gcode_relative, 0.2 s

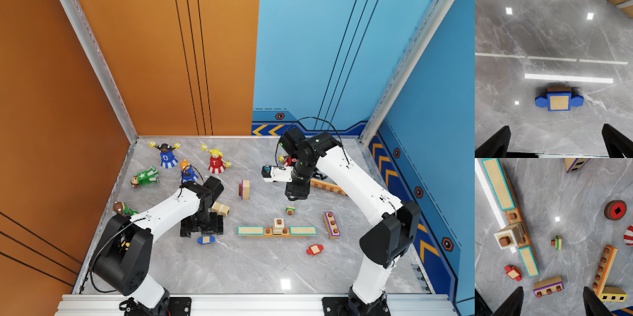R 315 -122 197, 11 6 -99, 97 -23 9, 62. L 219 179 65, -5 1 -100, 7 -100 -1, 92. Camera -122 63 883, 64 0 -77, 0 -100 0

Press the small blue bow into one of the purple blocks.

T1 G91 G1 X0.0 Y0.0 Z0.0 A0.0 B0.0 C0.0 S62.0
T2 G91 G1 X-3.6 Y-0.6 Z-1.5 A-0.2 B0.1 C-0.3 S93.3
